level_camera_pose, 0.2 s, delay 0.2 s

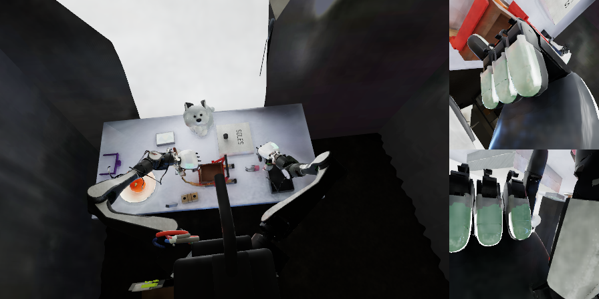R 183 1237 587, -54 82 -19, 34 1 -94, 34, tips 30 96 69, 35 40 76, 15 70 -3, 30 67 -19, 44 66 -31. L -197 1190 520, -3 100 -9, 91 6 41, 33, tips 8 -103 86, 6 -44 89, 16 -80 19, 36 -79 13, 54 -79 7. Camera 1281, -1 88 48, 100 1 0
R546809397446582481534501406034t500500500i500500500m500500500r500500500l500500500 L451798380497600491591506541033t500500500i500500500m500500500r500500500l500500500

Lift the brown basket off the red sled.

R546809397446582481534501406040t500499500 L463797381507600501599493513030
